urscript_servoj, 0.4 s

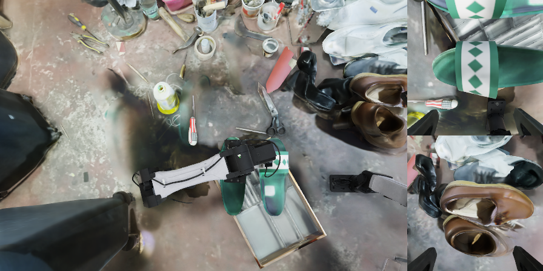R joints -12 77 100 -84 -5 -12, 281 -421 314, 47 1 -88, 2 -100 0, 92. L joints -73 92 91 -89 1 18, 82 120 200, 0 1 -100, -100 1 0, 91. Camera 71 157 1011, 12 9 -99, 1 -100 -9
servoj([-0.2116, 1.3505, 1.7389, -1.4641, -0.0930, -0.2058]) # right
rq_move(0) # right
servoj([-1.2677, 1.5970, 1.5823, -1.5537, 0.0139, 0.3147]) # left
rq_move(2) # left

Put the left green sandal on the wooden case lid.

halt
